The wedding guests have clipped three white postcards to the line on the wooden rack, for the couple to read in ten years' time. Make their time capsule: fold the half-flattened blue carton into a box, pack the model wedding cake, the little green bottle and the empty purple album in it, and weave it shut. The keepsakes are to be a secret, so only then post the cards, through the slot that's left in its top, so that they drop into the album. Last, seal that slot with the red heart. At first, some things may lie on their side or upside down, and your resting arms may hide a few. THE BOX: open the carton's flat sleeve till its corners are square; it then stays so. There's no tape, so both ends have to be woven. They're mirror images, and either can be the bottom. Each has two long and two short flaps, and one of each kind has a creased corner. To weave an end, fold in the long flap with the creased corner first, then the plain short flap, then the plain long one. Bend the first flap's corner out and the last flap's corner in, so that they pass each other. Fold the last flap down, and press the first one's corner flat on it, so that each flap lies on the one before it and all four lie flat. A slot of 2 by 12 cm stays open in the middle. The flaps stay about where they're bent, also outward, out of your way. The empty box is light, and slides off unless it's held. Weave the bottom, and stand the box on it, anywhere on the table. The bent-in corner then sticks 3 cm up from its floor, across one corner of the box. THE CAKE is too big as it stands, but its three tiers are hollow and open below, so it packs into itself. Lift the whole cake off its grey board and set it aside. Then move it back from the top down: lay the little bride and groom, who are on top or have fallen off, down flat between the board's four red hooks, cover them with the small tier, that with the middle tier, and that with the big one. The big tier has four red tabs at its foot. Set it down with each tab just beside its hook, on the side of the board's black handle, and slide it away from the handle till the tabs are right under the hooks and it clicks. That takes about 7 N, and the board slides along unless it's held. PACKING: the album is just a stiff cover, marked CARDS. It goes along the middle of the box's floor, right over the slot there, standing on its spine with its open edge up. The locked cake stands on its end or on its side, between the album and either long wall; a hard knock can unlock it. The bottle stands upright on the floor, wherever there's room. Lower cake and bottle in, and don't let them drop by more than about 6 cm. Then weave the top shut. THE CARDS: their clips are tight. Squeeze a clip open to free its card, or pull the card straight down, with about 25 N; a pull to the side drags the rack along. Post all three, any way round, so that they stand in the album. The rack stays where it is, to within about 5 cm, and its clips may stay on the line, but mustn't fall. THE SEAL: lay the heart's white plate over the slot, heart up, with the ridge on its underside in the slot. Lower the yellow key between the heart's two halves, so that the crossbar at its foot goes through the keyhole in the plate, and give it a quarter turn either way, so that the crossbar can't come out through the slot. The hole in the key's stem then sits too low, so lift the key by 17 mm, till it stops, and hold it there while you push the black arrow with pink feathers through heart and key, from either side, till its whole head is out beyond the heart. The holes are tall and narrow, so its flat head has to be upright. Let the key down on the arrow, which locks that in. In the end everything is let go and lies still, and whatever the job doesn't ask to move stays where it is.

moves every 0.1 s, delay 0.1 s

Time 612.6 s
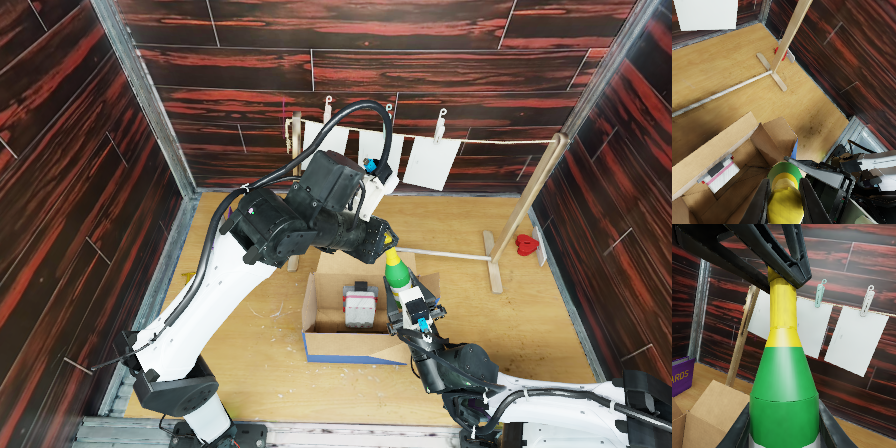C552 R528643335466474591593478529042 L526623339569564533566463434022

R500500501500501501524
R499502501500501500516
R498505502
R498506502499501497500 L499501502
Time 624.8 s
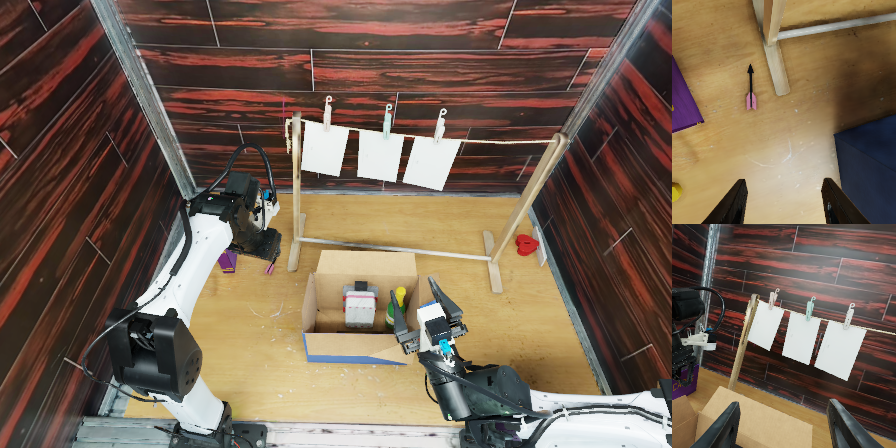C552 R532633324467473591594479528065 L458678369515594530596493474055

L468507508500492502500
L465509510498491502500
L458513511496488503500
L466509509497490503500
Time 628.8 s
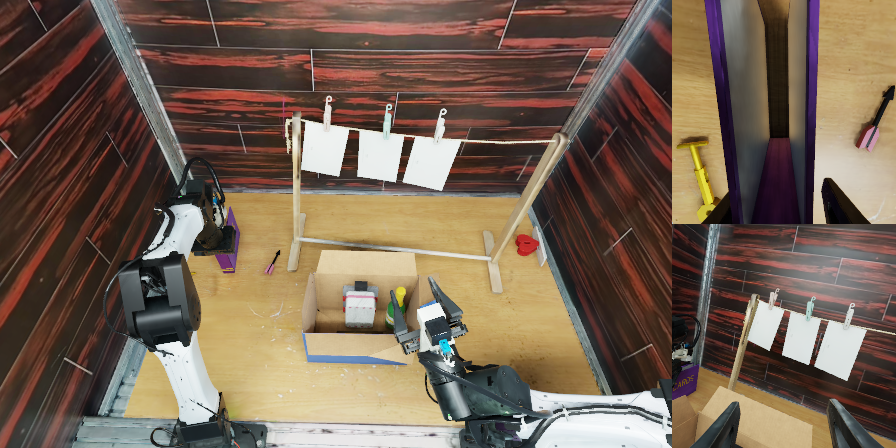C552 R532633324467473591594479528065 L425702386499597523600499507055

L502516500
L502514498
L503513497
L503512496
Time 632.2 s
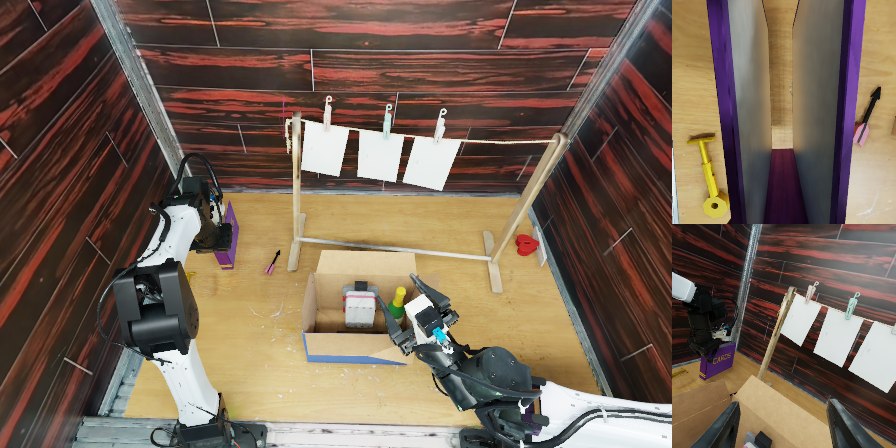C552 R524635324443489581581473553065 L427695382499596528600499505032

R492497498491485497500 L521472477506508499490
R493493495492485499494 L521472477506508499490
R493493495492484499494 L523472475506508498490
R494490497491484499500 L526472468506509498490
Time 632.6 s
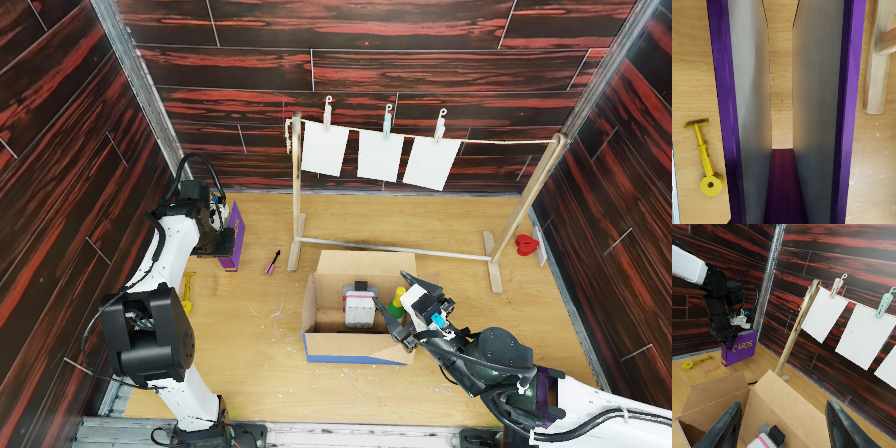C552 R521635324432498573571475566060 L432688375503594533600498498032

R496488497493486500500 L522473473506508498490
R495487494492485500500 L522471474507509498490
R494489494492484499500 L523473473507509497490
R494487496491483499500 L526473467506510497490
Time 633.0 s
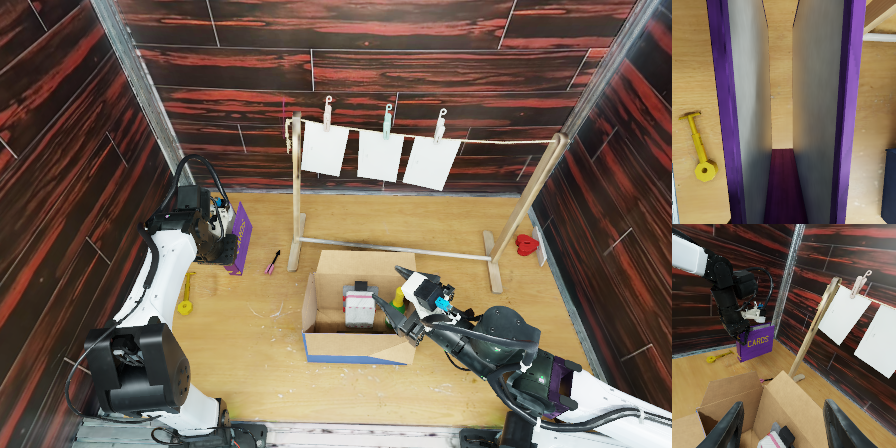C552 R520632324423504564562478576060 L438680367507592539600496491032

R494490496493486500500 L523477472505509497490
R493493495492485499500 L523474473506510496490
R493493494492484498500 L523475471506511496490
R493488496491483498500 L526474466506512495490
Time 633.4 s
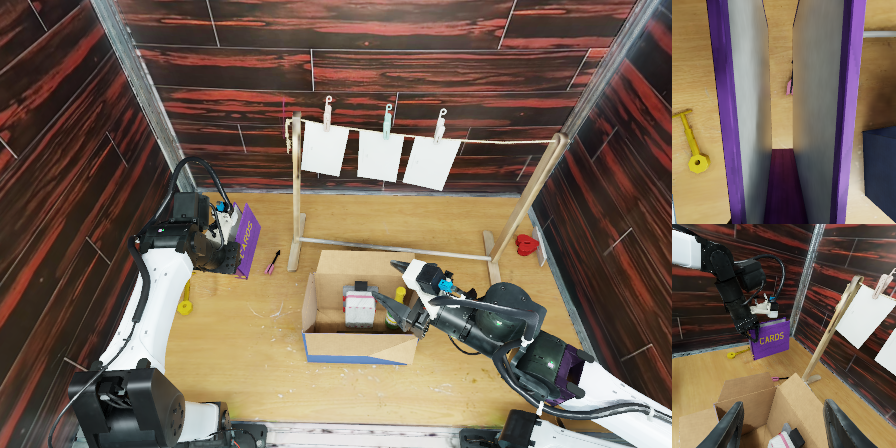C552 R519630325416510553551483585060 L444672358513589544598494483032

R496488496493486499500 L522477471505510496490
R495490494492485499500 L522476471506511495490
R495492494492485498500 L522477470505512494490
R496490497491484497500 L524474466506513493490
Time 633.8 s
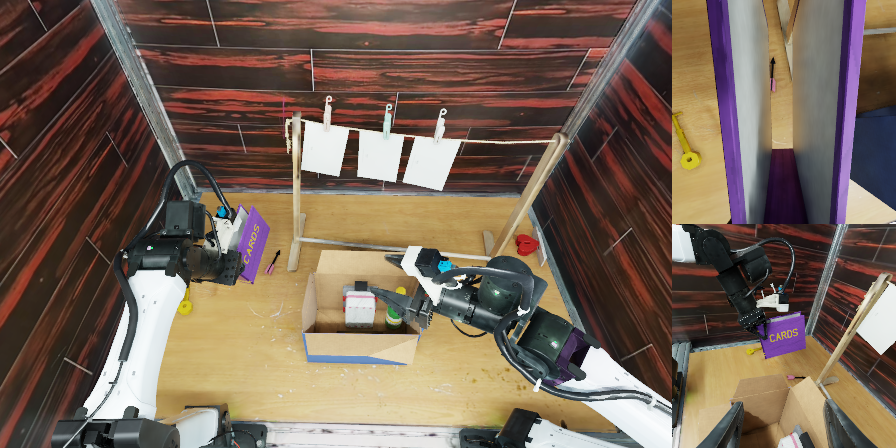C552 R517627326410516540539488591060 L449665350520585548596491475032

R497490496493487498500 L522477471505512493490
R497491494493486498500 L522475470506513492490
R497493494493485497500 L522473469506514492490
R496491496493484497500 L523468465507515491490
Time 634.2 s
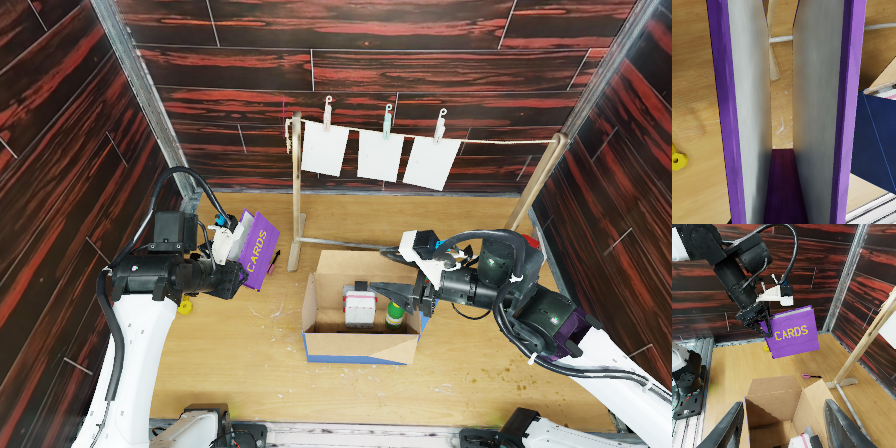C552 R516625326406521527527495596060 L454659341530582548593486465032

R498492497494487497500 L521468470508513492490
R498494494494487497500 L521467469508513490490
R498493494494486497500 L521468467507513489490
R498492497493486496500 L522467463507515488490
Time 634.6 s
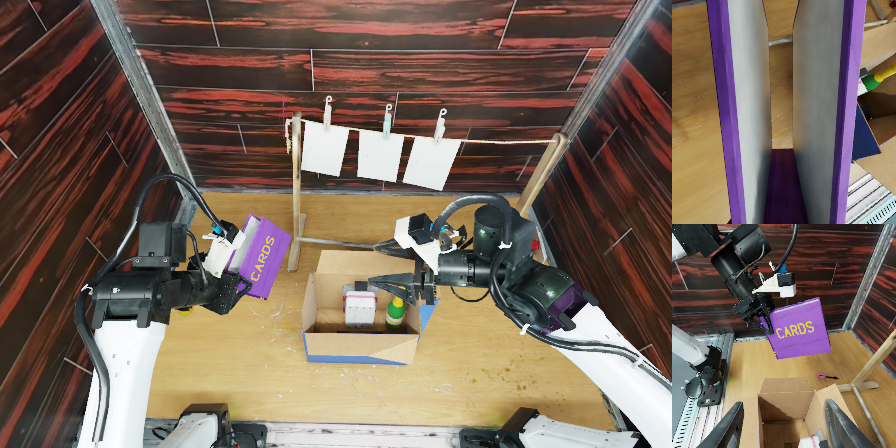C552 R514623327404525514515501599060 L458652332542577549587481455032

R499494497494488497500 L520470467507513489490
R499496495493487496500 L523470465508513488490
R500496494491485496500 L525470464509514486490
R499494496491484496500 L527468462509514485490
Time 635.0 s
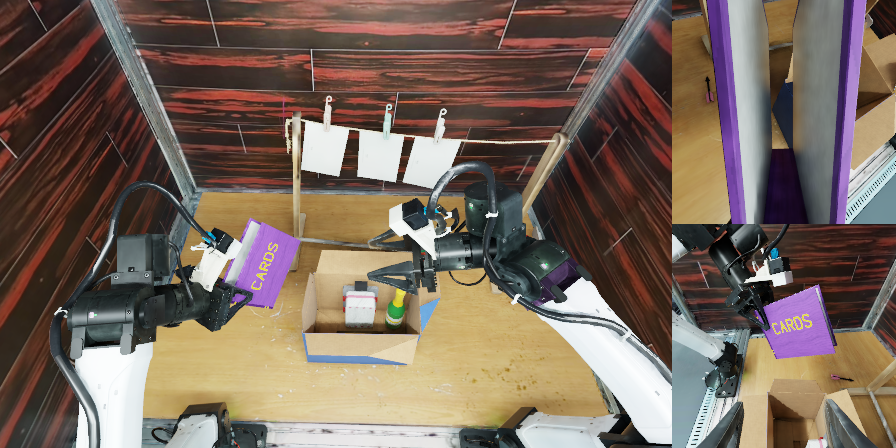C552 R513620328404528499501508600060 L463643322554568549580475446032

R499495495488482494500 L531469462512515482490
R500496491485479492500 L535473463513517480490
R493492497487481494500 L535483475514517478490
R488494502489485496500 L534491488514517478490
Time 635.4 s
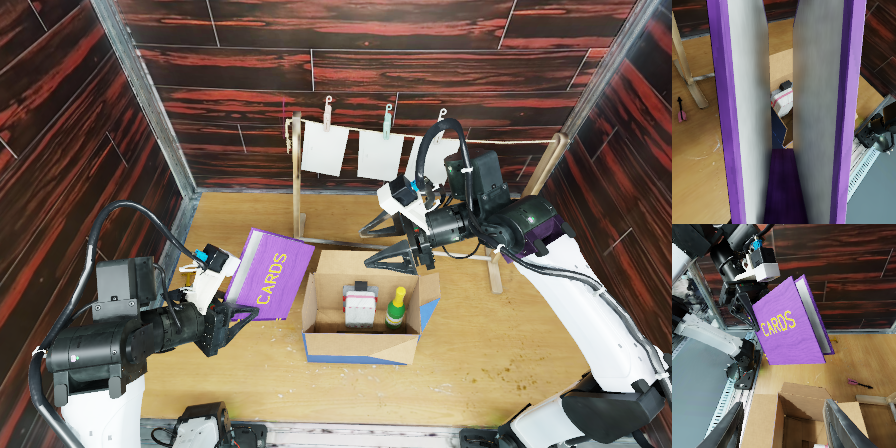C552 R510615331407532483487514598060 L469638312568554550571471435032

R488498500492489497500 L534498506516518479490
R490499498496492499500 L536497517519519481490
R495500493497495500500 L538496519522521483490
R499500491497496500500 L537493518523520486490
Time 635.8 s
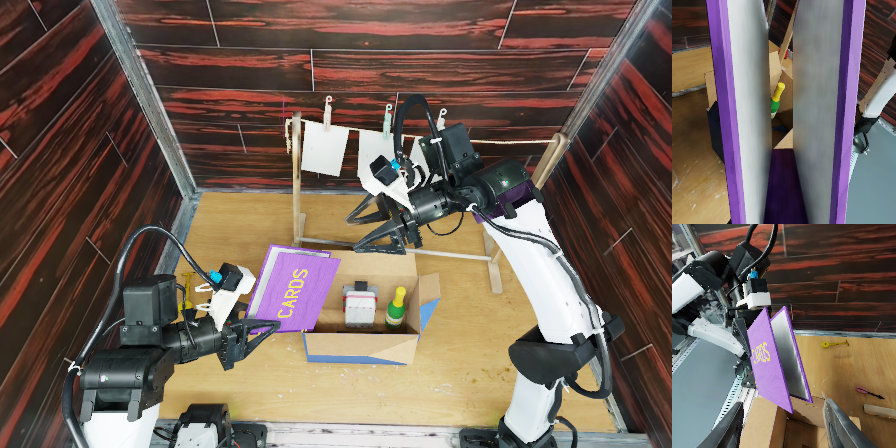C552 R505615334409533475480517596060 L479646314583539539552466422032

R501499493497497500500 L527486513520515489490
R502499494497498500500 L524483511519514491490
R501499495497498500500 L522484509518515493490
R501501496497498500500 L520490507514514495490
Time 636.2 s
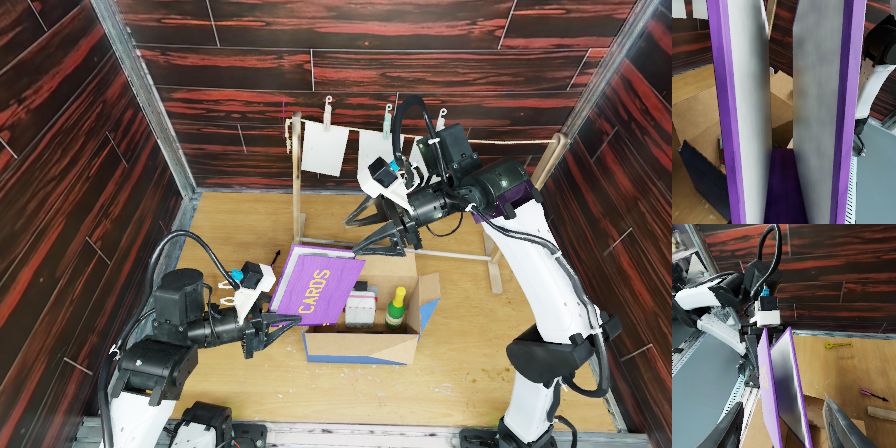C552 R506614333409533474479518596060 L487647318591527531538474412032

R500501497 L517493507512512496490
L513490506512510496490
L512489505513509496490
L511490504512509497490
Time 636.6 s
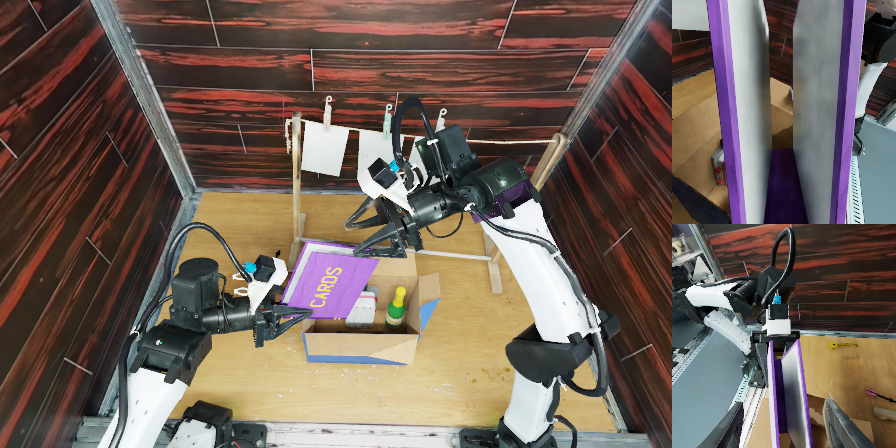C552 R506615332410532472477520595060 L491648321594524525531476408032

L509493502509508498490
L508495501507507498490
L507496500506506498490
L506495498506506498490
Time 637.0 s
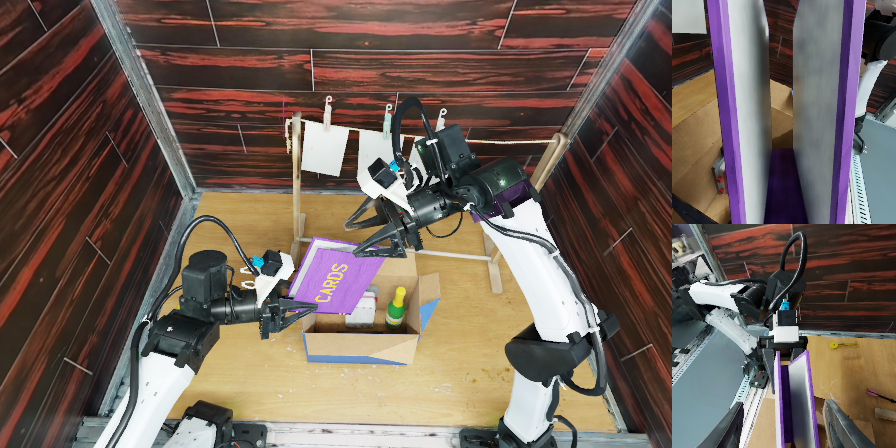C552 R506614332410532472477520595060 L493650324594524522528477407032

L505494497506505498490
L504494497505505498490
L504494496505504498490
L503494495505504498490
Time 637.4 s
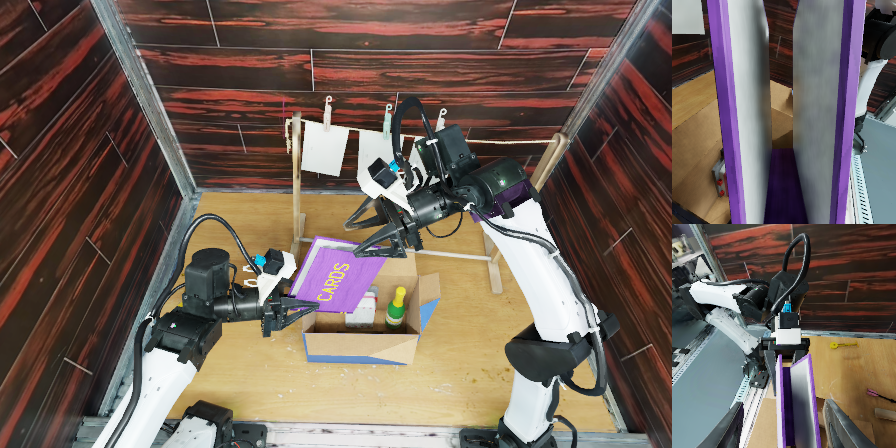C552 R506614332410532472477520595060 L493650324595524521527477406032

L503494495505504498490
L503494495504504498490
L503494495504504499490
L502495496503503499490
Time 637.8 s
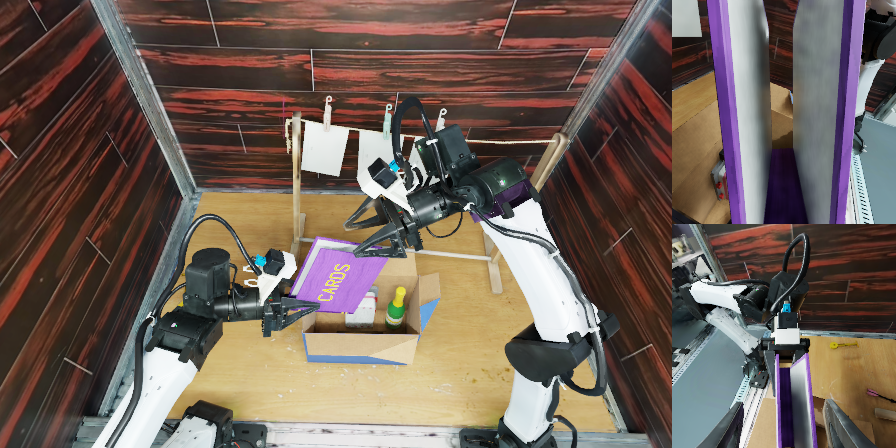C552 R506614332410532472477520595060 L494649324596523519524479405032

L501497498
L500497499
L500498500
hold
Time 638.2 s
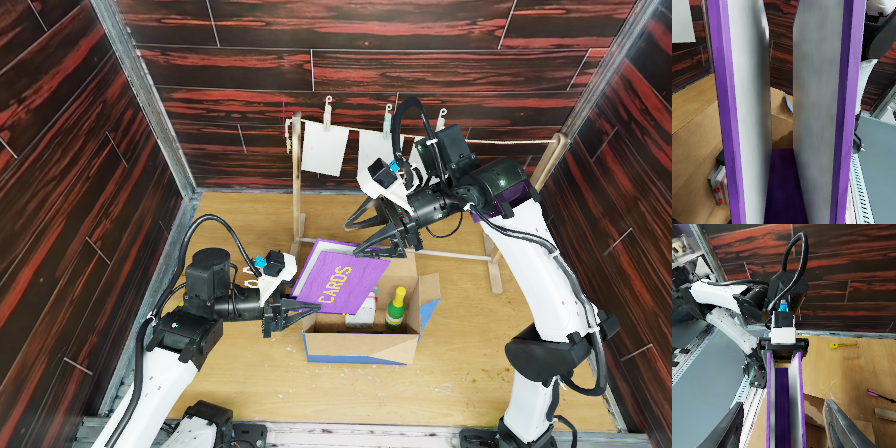C552 R506614332410532472477520595060 L494649323596522518523480405032

hold
R491503498
R483505496500499500500
R481506496
R484503497
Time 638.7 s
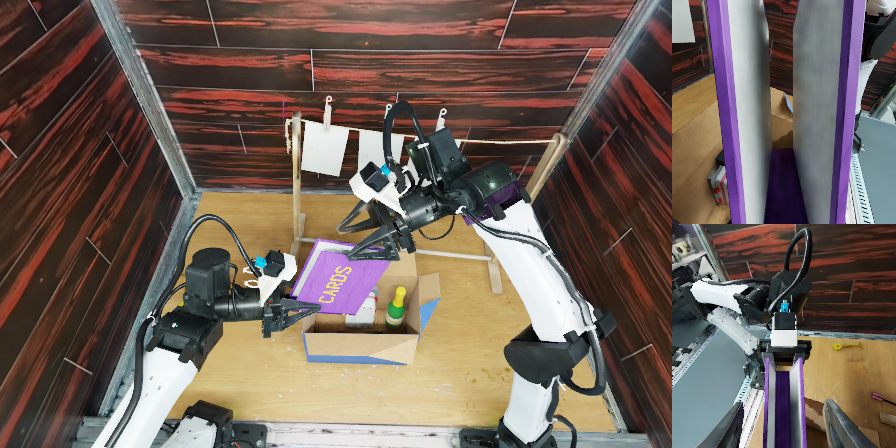C552 R501616330411531468474521594060 L494649323596522518523480405032

R487502500
R490502500501503500500
R493497498502503501500
R497495498502503501500
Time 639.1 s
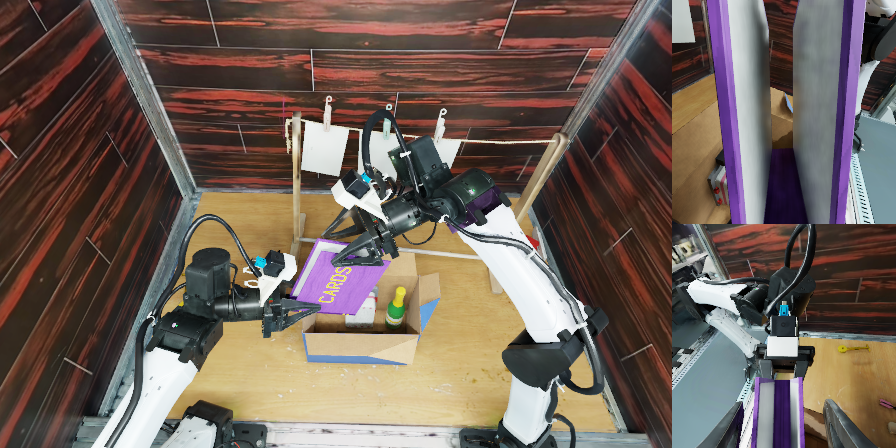C552 R496620330411531467473523594060 L494649323596522518523480405032

R498493497503504501500
R498492496503504501500
R497493495503503501500
R499492496503503501500
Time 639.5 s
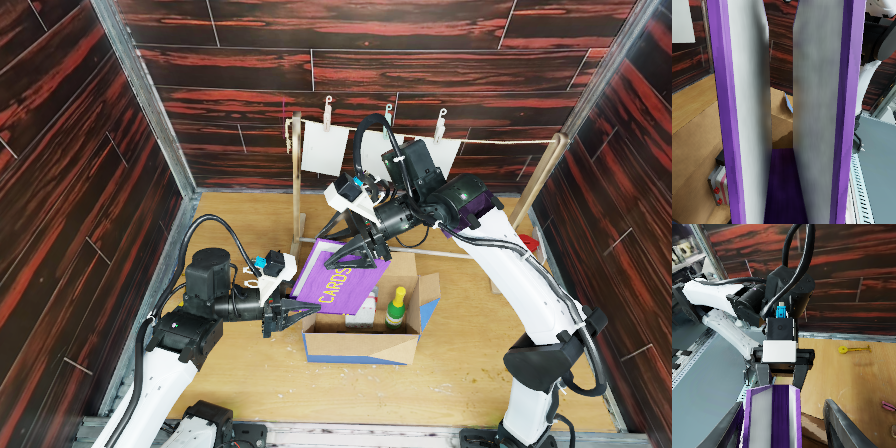C552 R494620329411531467473522594060 L494648323596522518523481405032

R501493498502503501500
R503494499502503500500
R504493499502503500500
R504493498502503500500
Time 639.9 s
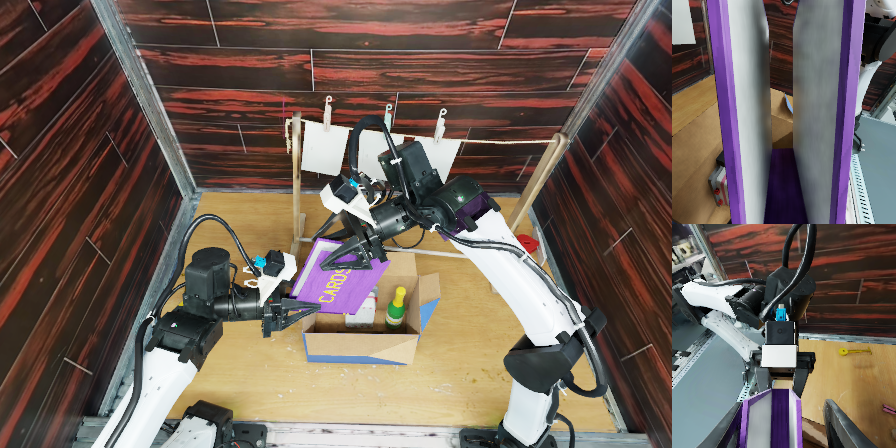C552 R493620329411531468474522594060 L494648323596522518523481404032

R504492498502503500492
R504492498502502501492
R503494498502502501484
R502498499501501500484
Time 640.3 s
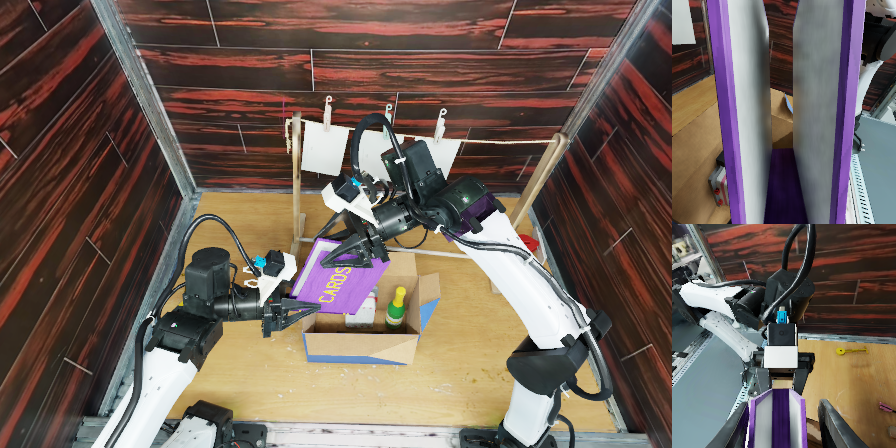C552 R494618329410531470475520595046 L494648323596522518523481404032

R500502501500501500484
R498504502499500499484
R498503502499500499484
R499502501500500500484
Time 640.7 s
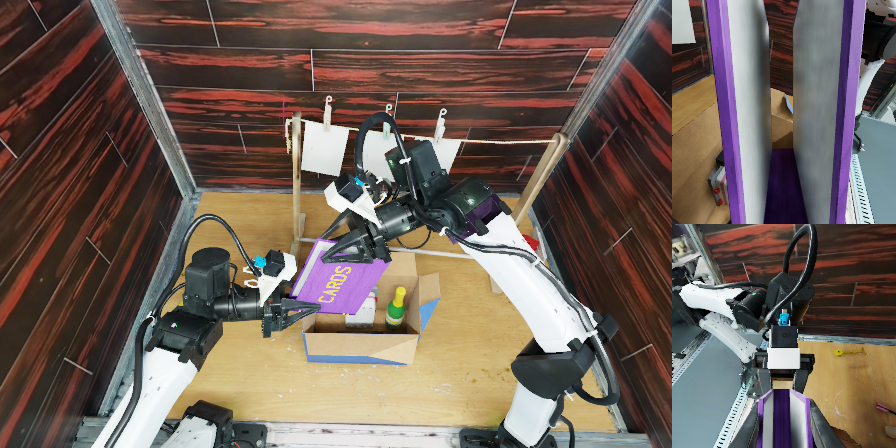C552 R494618329410531471476520595032 L494648323596522518523481405032

R499502501500500500492
R499502501500500500492
R499502501500500500492
R499502501
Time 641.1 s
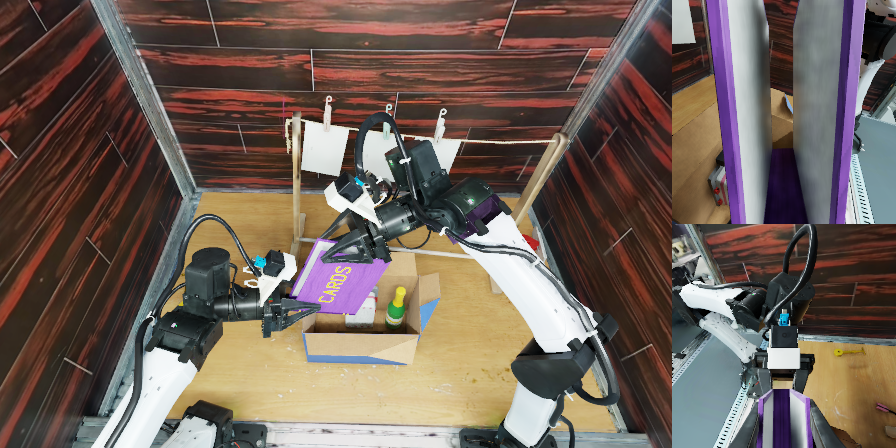C552 R494618329410531471476520595032 L494648323596522518523480405032

R499502501
R499502501
hold
hold
hold
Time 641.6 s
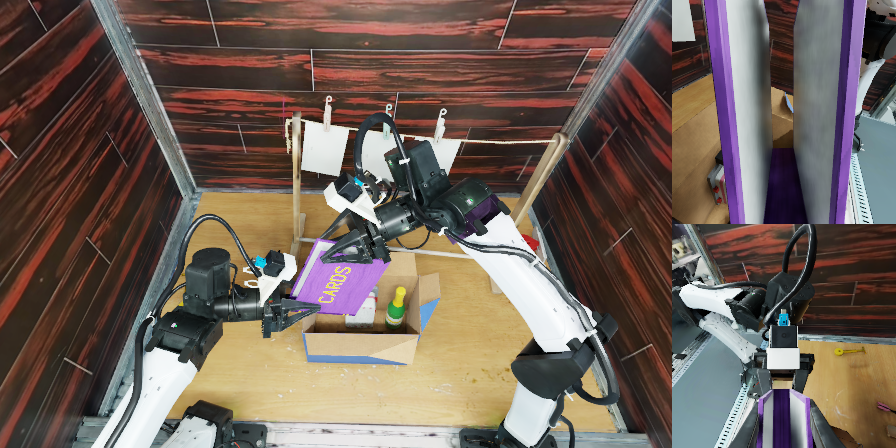C552 R494618329410531471476521595032 L494649323596522518523480405032

hold
L500499501501500500525
L500499501501500500525
L500499500501500500517
R501496499 L500504499
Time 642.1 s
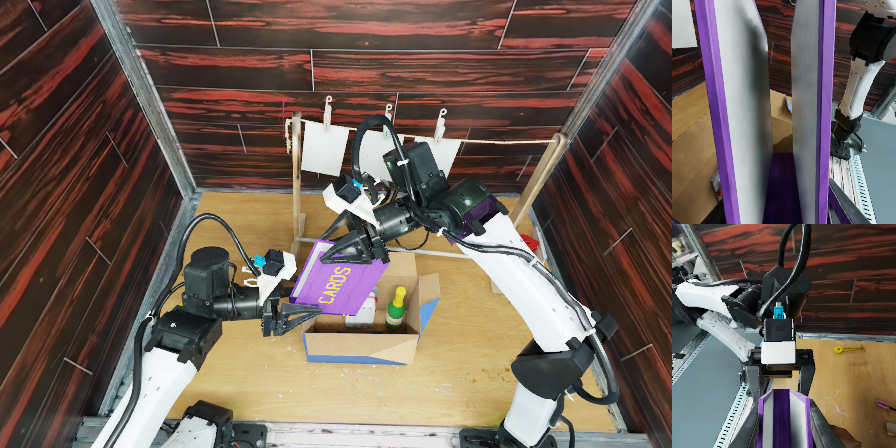C552 R494620329410532472477521595032 L494647323596521519523483404056

R501496498 L500506499
R501496498 L500506499
R501496499 L500506500
R501496498 L500506500
R500496498 L500506500
R501496498 L500506500
R500496499 L500506500
R501496499 L491508487496505501500
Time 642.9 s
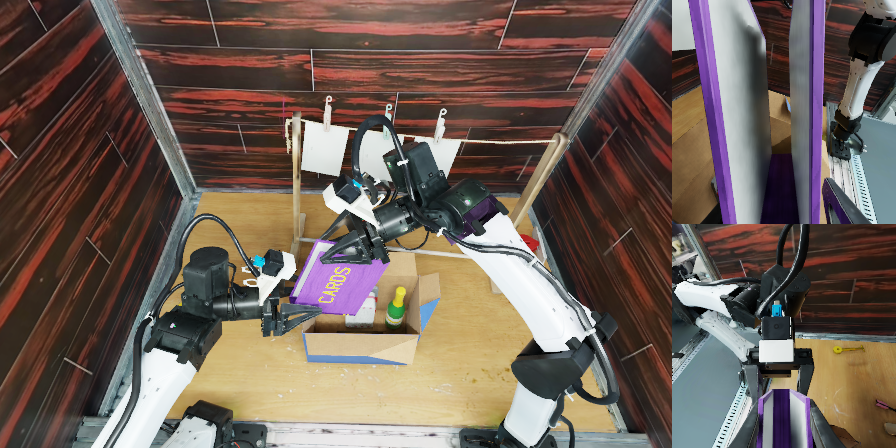C552 R494619329410532471477520595032 L494647323596521519523482404056

R501497499500499500490 L483510475494510501500
L485507476495510500500
R503506500499500496490 L481494478499507498500
R505515501498502492490 L476484481502503497500
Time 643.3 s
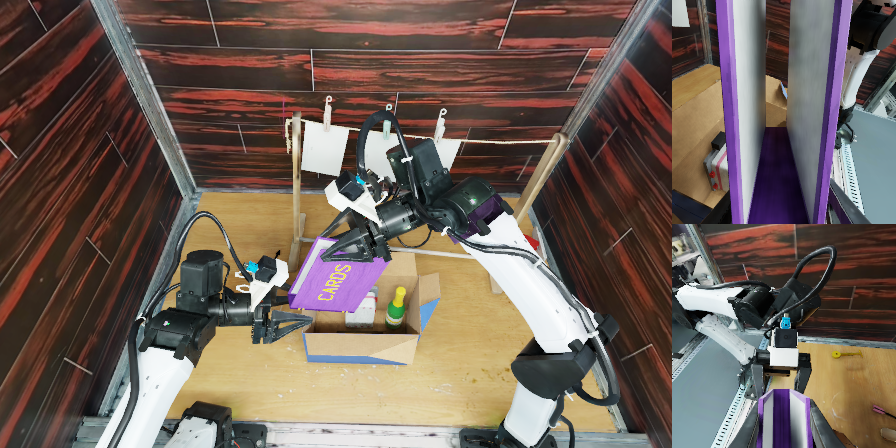C552 R494616328409531471476517595032 L489652319596525513519476405056

R509521504499504487490 L474473491503499497500
R513523506501506483490 L478467496503499497500
R516525511505509480490 L488468497501501496500
R519530513507511477490 L493470498500501496500
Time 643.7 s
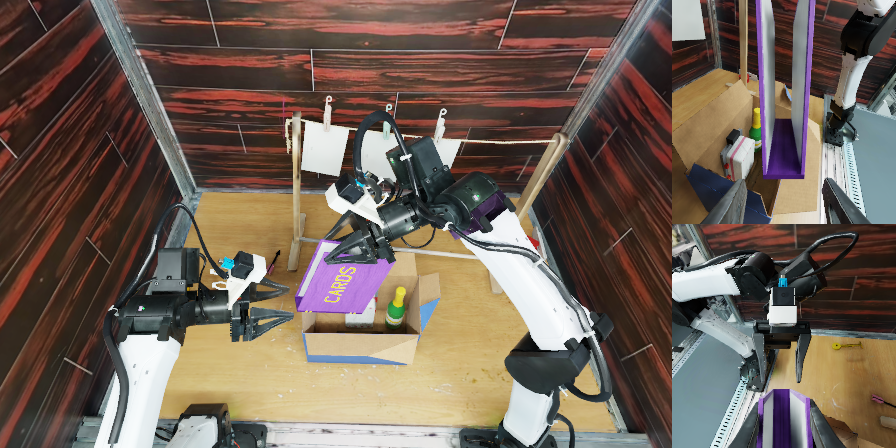C552 R496618328412539474479517596032 L481643321595525519524480405056

R515534520510514477490 L499470501499500496500
R510536526513515478490 L502466504501499496500
R503542529515516478490 L505471500501500496500
R498543527515515480490 L506479495501502496500
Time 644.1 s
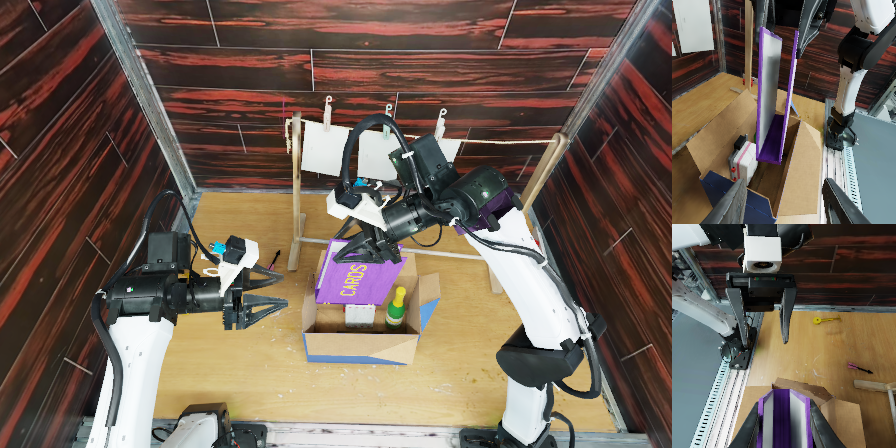C552 R499625333418556489493509599032 L480637323595524521526481405056

R498537523512512484490 L506485492501502497500
R500527516509509490490 L504488493502502497500
R502513510509506495490 L502489496502501498500
R501509504507504497490 L501491498
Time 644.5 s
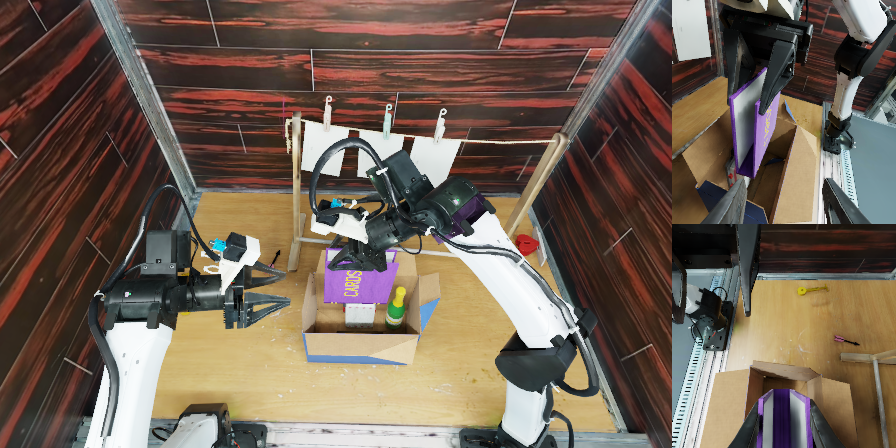C552 R497638337427568497500505600032 L482635322595523520524481405056

R500505501506503499490 L501492498
R501500501506502500490 L501492498
R504500501505503499490 L501493498
R506499501504503499490 L501494498
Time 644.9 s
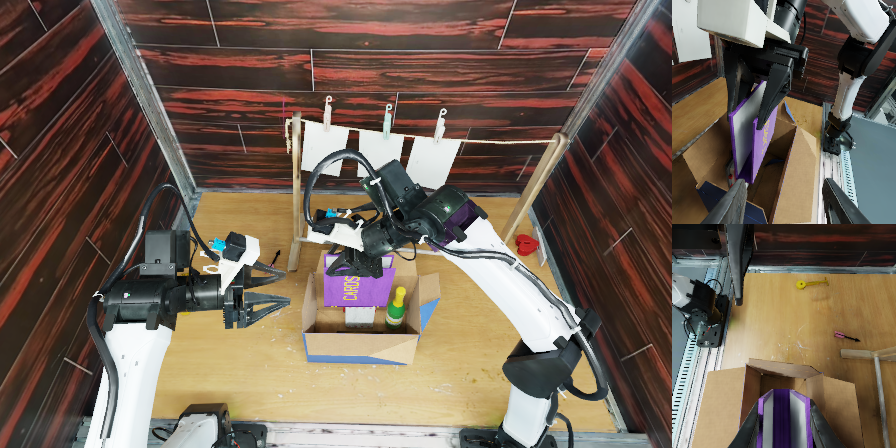C552 R496641337428569498500503600032 L482634322595523520524481405056

R508502498503503498490 L501496498
R508503498502502497490 L501497499
R508503497502502497490 L500498499
R507501498502502498490
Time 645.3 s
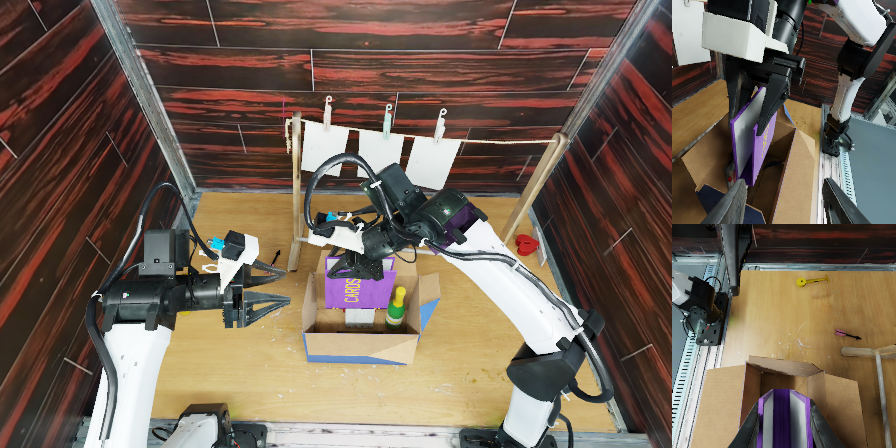C552 R497643336428570497500504600032 L482633321596522519523481405056

R507501498502502498490
R506498499503502498490
R506496500503502499490
R506496500503502499490
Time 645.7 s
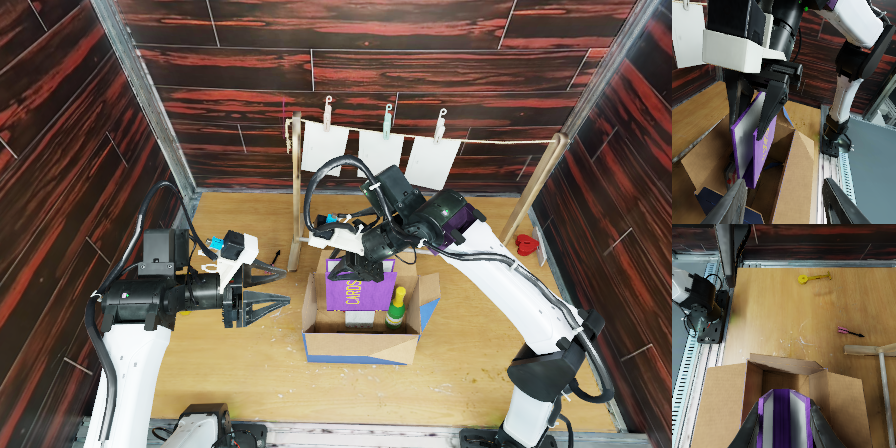C552 R497644336429570496500505600032 L482633321596521519523481405056

R506496500503502499490
R505497500503502499490
R504498500
R502501500
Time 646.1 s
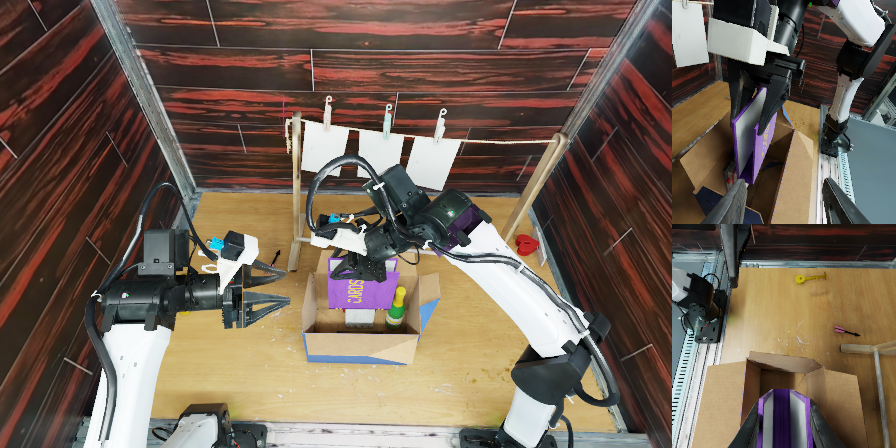C552 R498642335429571499501502600032 L482633321596521519523481404056

R500503501
R500503501
hold
hold
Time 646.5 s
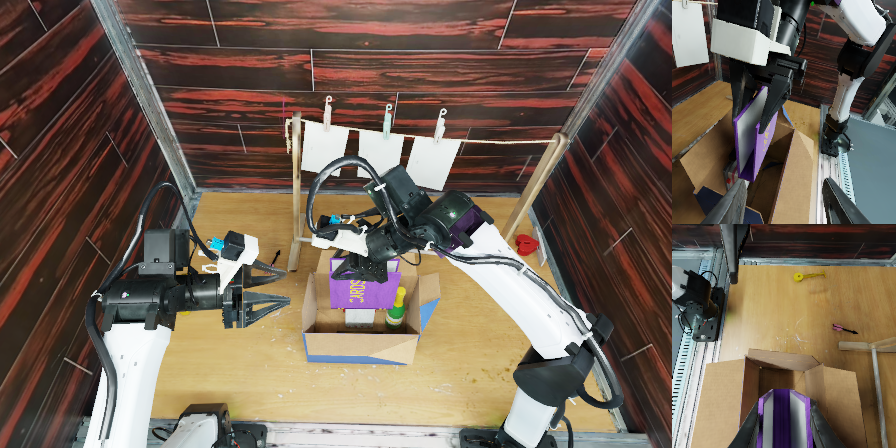C552 R499643335430571500502502600032 L482633321596521519523481404056

hold
R496503503501501502490
R493505505502501503490
R492515505503501503490
R492519504504501504490
R494527503504501504490
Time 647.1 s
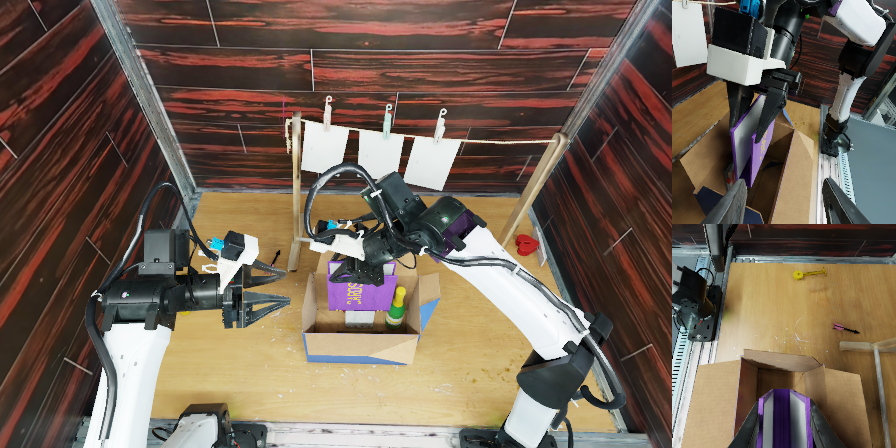C552 R498650336430572500502502600032 L482633321596521519523481404056

R495530504504501505490
R494518505504501505490
R495518508504501506490
R496520510504501506490
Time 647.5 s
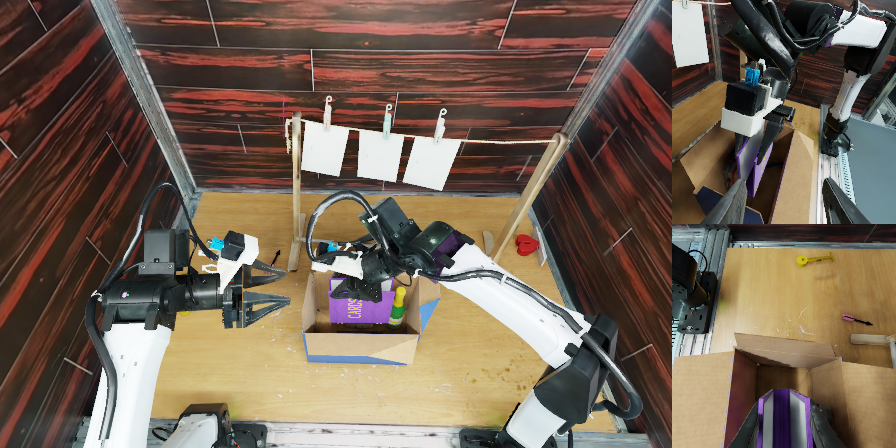C552 R498661335430572501502501600032 L482633321596521519523481404056

R498518508503501505490
R499523507502500504490
R498525506502500504490
R499519505502500504490
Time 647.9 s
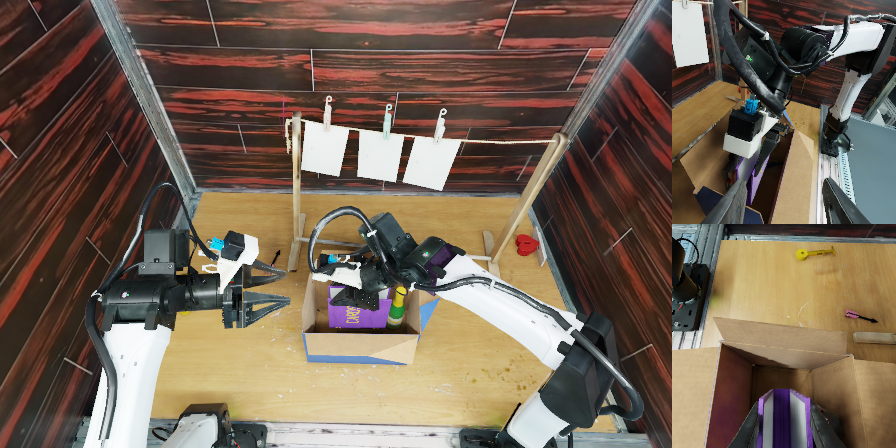C552 R498672335430571501502501600032 L482633321596521519523481404056

R499521505500500502490
R497518507
R497521507500499502490
R499524506
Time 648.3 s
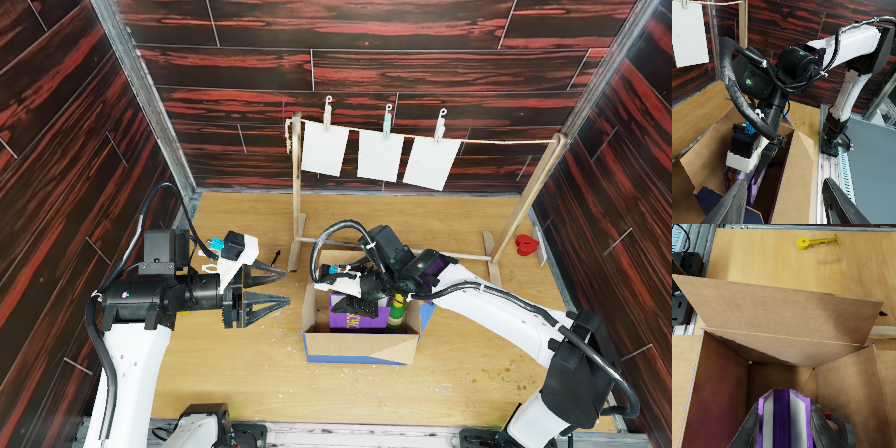C552 R498680335430571501503501600032 L482633321596521519523481404056

R498523506
R498523506498499501490
R499522504497499499490
R500519503496499499490
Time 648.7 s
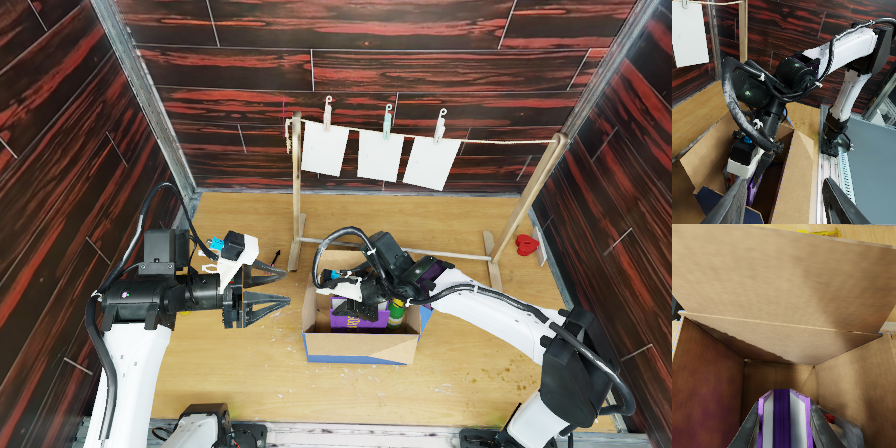C552 R499684336430571501503501600032 L482633321596521519523481404056

R501517501496499499490
R502516500496499499490
R501514500496499499490
R500512500497499499490
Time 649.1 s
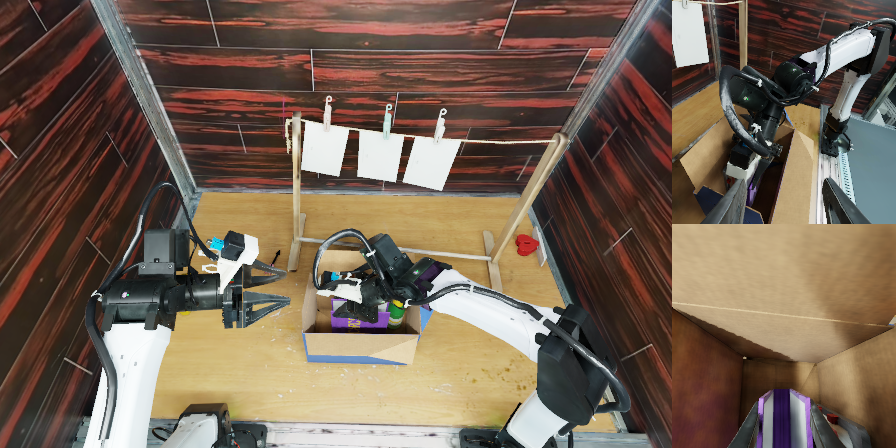C552 R499686336431572501503501600032 L482633321596521519523481404056

R499511501497499499490
R500511501497499499490
R499507499
R498501497499500500490
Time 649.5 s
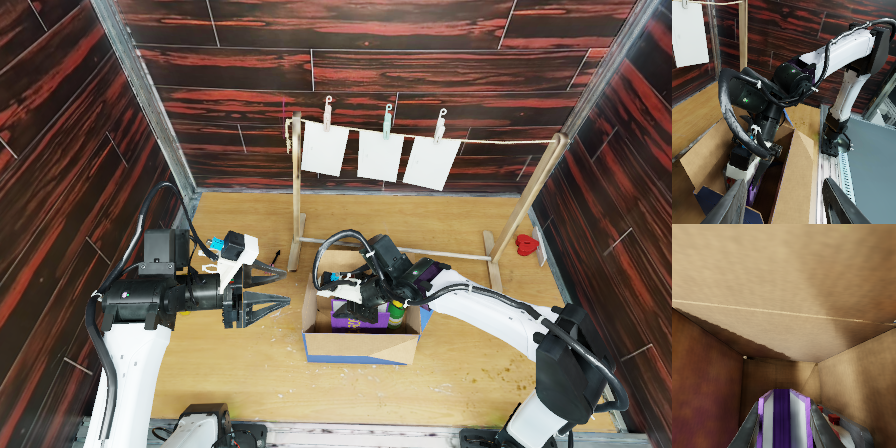C552 R499688336431572500503503600032 L482633321596521519523481404056

R498497496
R498496497
R499497499
R499496499
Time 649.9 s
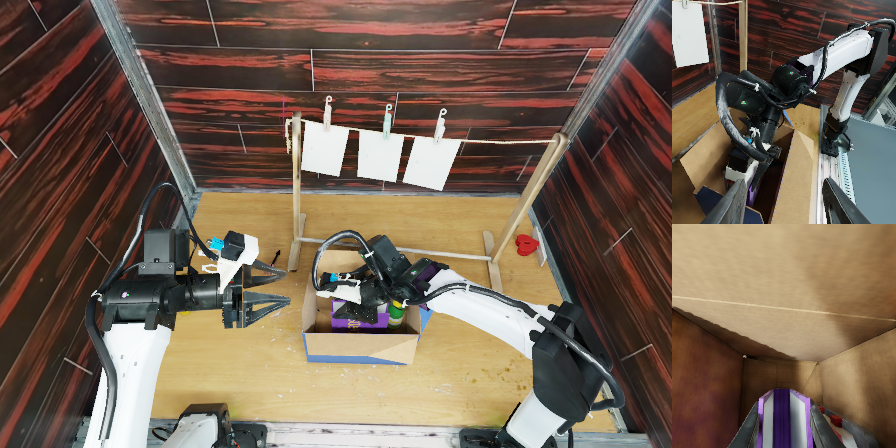C552 R499688337431572500503503600032 L482633321596521519523481404056

R500496499
R500496498
R500497498
R500497498
R500496499
R500496500
R500496500
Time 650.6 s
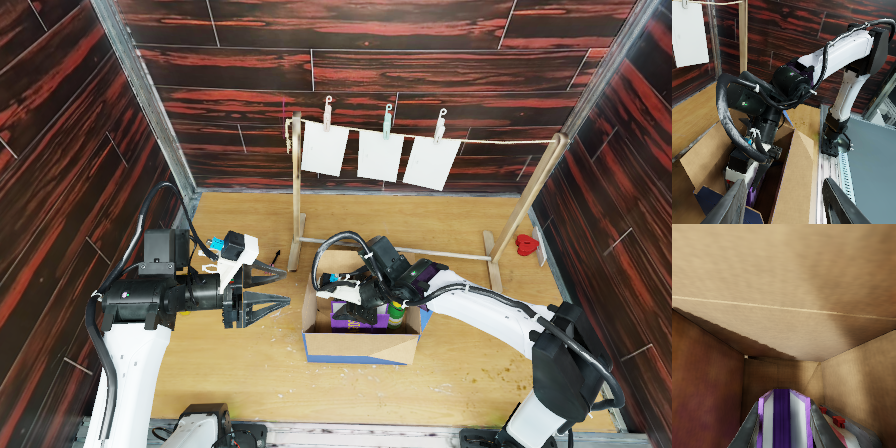C552 R499688336431572500503503600032 L482633321596521519523481404056

R500496500
R500497500
hold
hold
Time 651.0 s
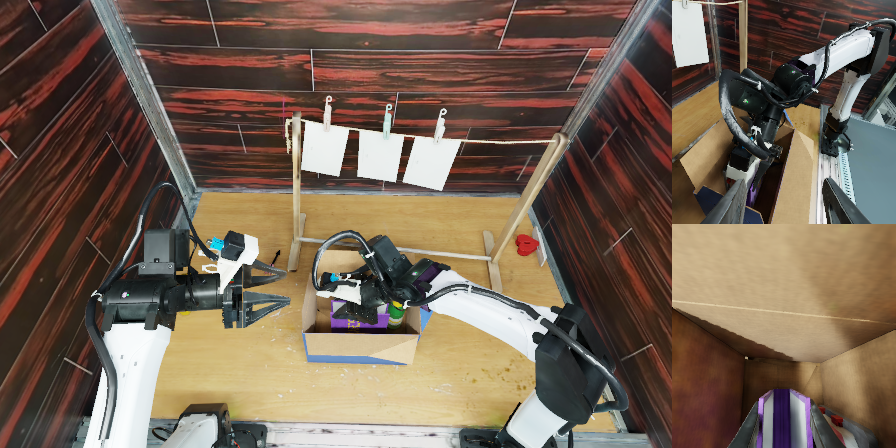C552 R499687336430572500503503600032 L482633321596521519523481404056

hold
R501507503499499500490
R503512505
R504515506498499501490
R503518503
R501518503
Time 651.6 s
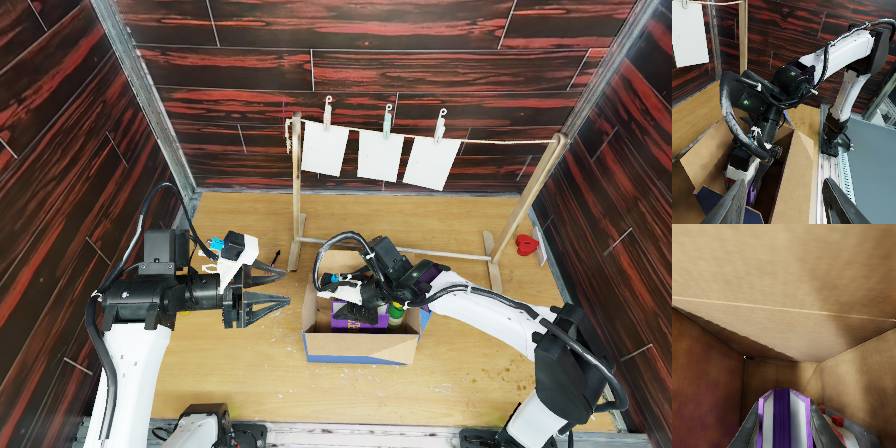C552 R500688336430572500504503600032 L482633321596521519523481404056

R499517502
R498514501
R499513501498498500490
R500513501498498499490
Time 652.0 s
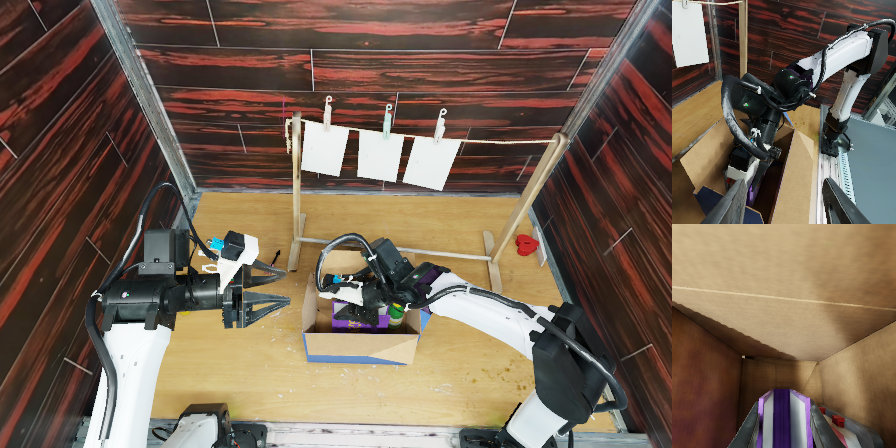C552 R499689337429571501504502600032 L482633321596521519523481404056

R500513500497498499490
R499509498498498499490
R497506496
R498505497499499500516
